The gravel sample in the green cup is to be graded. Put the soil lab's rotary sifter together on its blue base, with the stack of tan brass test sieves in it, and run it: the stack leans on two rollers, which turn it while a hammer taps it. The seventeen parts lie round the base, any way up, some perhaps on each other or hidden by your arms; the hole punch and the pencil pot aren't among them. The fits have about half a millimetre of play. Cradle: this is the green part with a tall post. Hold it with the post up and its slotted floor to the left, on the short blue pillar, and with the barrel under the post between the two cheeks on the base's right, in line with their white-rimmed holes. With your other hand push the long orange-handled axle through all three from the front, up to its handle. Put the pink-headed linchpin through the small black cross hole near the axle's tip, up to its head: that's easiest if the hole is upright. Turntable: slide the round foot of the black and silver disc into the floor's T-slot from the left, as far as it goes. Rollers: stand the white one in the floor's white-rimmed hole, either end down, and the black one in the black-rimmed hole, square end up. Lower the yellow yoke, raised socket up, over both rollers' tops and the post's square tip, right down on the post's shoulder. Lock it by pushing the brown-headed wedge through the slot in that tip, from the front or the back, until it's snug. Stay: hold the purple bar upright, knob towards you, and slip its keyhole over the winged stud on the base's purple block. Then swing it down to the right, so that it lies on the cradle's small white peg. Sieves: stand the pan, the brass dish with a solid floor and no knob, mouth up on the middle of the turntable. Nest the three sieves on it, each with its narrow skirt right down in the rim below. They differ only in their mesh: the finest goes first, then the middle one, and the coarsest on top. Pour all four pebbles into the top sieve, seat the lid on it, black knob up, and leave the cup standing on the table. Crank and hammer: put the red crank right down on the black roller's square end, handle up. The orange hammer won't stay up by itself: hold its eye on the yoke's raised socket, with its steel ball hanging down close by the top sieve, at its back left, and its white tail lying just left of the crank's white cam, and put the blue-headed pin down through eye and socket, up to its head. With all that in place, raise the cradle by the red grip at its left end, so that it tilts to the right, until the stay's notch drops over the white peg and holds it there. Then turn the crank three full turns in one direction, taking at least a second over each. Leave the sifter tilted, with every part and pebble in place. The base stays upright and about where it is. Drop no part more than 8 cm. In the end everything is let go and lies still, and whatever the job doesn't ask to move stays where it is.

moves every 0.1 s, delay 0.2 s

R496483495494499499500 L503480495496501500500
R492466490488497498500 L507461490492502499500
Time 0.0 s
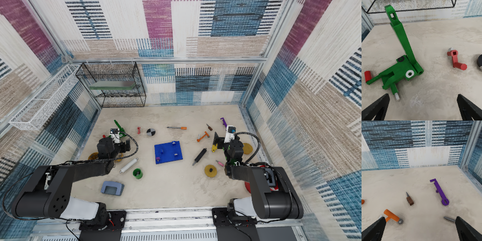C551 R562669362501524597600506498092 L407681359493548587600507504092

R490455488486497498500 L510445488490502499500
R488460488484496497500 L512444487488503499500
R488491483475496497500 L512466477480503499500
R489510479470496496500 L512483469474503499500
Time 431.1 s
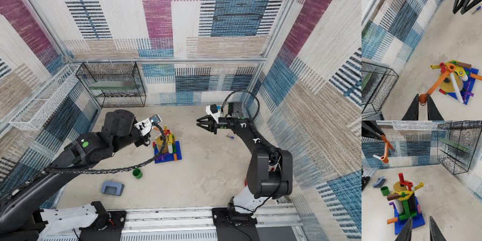C551 R519637357402516515516502599022 L466618338537555575554553434010

L495501522498477478490
L494509522497477478490
L493516522496477479490
L493522520496478480490
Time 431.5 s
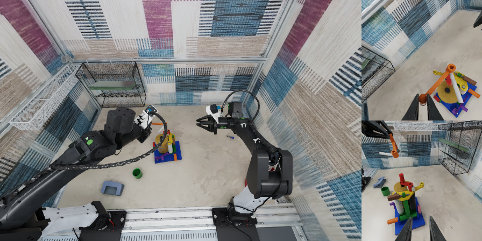C551 R519637357402515515516502599022 L465617343532551580577535447010

L494524520496479480490
L494525518497480482490
L494525518498481483490
L495523515499484486490
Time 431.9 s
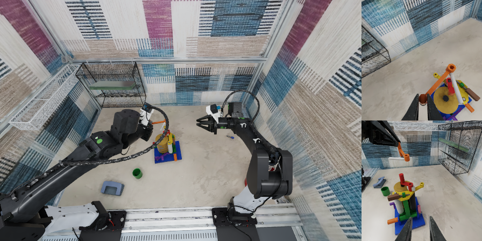C551 R519637357402515515516502599022 L464624347527552581589520458010

L495521514499485488490
L495518513500487489490
L495518512500488491490
L495522510500490492490
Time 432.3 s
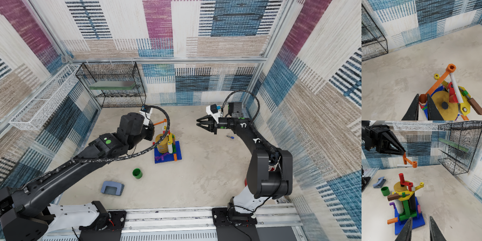C551 R519637357402515515516502599022 L463631350522552582595507470010

L495523509501491494490
L496519508501492496490
L496516507502494497490
L496513506502495498490
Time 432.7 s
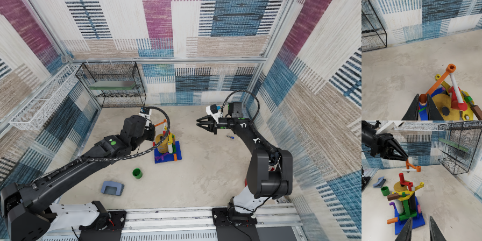C551 R519637357402515515516502599022 L463637352520553583597499477010

L495515504501495499490
L495514504501496500490
L496514504502496500490
L495516503501496501490
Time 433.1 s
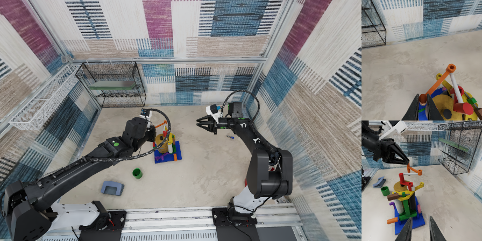C551 R519637357402515515516502599022 L463639352520552583597498478010

L495515503501496501490
L496511503501496501490
L496509503501496500490
L496507503502496500490
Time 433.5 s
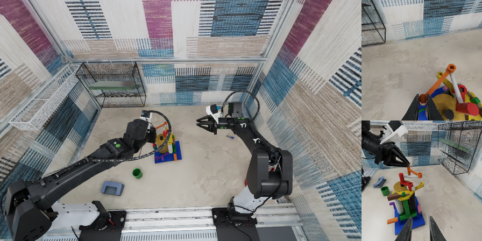C551 R519637357402515515516502599022 L463642352520552583598498478010

L496507503501497501490
L495508503501497501490
L495507502501497501490
L496507502501497501490
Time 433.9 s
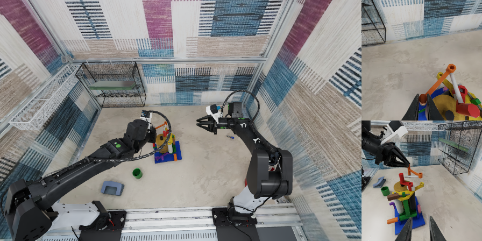C551 R519637357402515515516502599022 L463642352519552583598497479010

L497504502
L499500502
hold
hold
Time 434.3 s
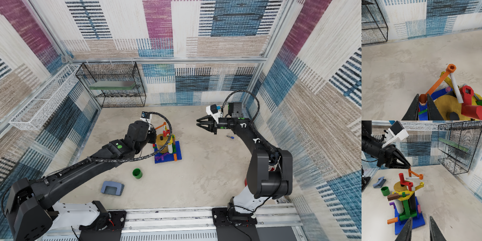C551 R519637357402515515516503599022 L462644353517552584598499481010

hold
hold
R504503501493503499512
R508507502485506498512
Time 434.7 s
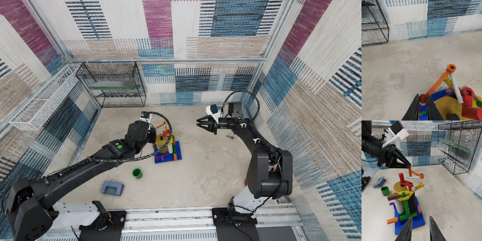C551 R519637357402515515516503599022 L462644353517551584598498482011

R512510502479509497507
R514511502476511497500
R514510503475512497500
R514508503474512496500
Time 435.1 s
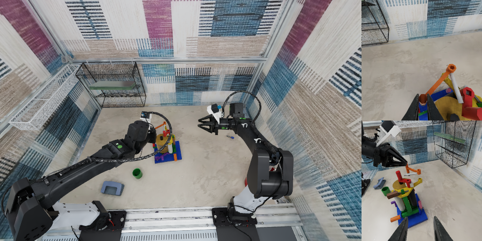C551 R522641358404520520524517596033 L462644353517551584598498482011

R514507502474513496500
R515505503475513497500
R516504504476514497500
R516503504477514497500
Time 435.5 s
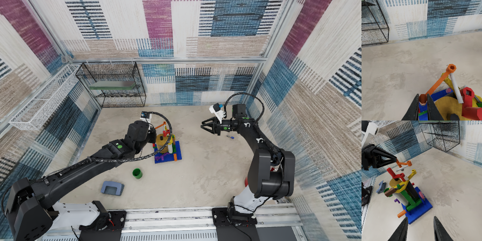C551 R527646358408530526536540584033 L462644353517551584598498482010

R515502504477514497500
R515502504477514497500
R516502504477515497500
R516504504477515498500
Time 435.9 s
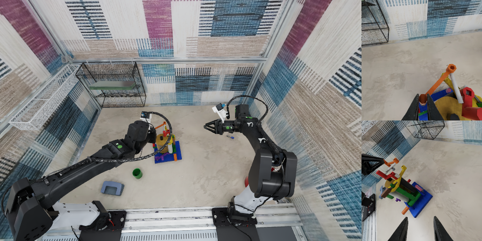C551 R532649359413539530549557566033 L462644353517551584598498482010

R516506504477516498500
R516506505477516498500
R517506506477517498500
R517507506478517498500
